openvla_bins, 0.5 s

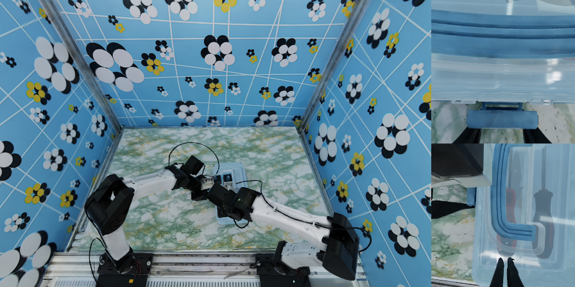R 50 249 776, -7 26 96, 99 -8 9, 5. L -32 229 890, 55 50 67, 10 76 -65, 45. Camera 901, -1 -63 -77

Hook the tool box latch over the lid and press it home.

128 128 128 128 128 128 11 141 124 132 133 129 133 92
